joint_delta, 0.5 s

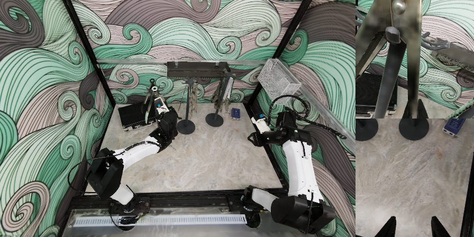R joints -18 64 69 -67 -18 -29, 257 -331 241, 54 16 -83, 27 -96 0, 44. L joints -41 87 59 28 -55 -20, 405 131 329, 97 24 1, 22 -92 34, 6. Camera -147 74 865, 65 -2 -76, -2 -100 1

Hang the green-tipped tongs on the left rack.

R500500500500500500501 L492492497490488500530
